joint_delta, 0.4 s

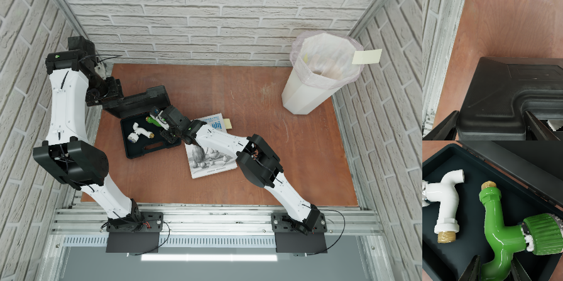R joints 55 143 115 -16 -1 -3, 374 223 44, 39 59 -71, 84 -54 2, 29. L joints 11 111 116 -81 -2 -7, 404 387 220, 23 8 -97, 31 -95 0, 73. Camera -12 37 844, 38 -1 -92, 0 -100 2

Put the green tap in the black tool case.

R504500487509484496514 L500500500500500500498
